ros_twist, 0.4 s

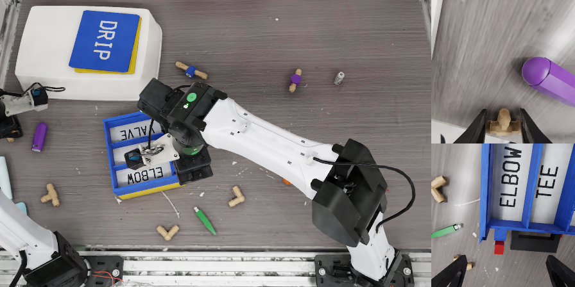R 223 72 107, -3 20 -98, 94 33 4, 91. L 332 490 17, 1 0 -100, -90 -44 0, 41. Camera -8 -7 851, 33 1 -94, 0 -100 -2

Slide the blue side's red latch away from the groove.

right_twist: {linear: {x: -0.005, y: 0.003, z: -0.003}, angular: {x: -0.01, y: 0.01, z: 0.01}}
right_gripper: {position: 0.089}
left_twist: {linear: {x: 0.002, y: -0.001, z: 0.000}, angular: {x: 0.00, y: 0.00, z: -0.01}}
left_gripper: {position: 0.040}
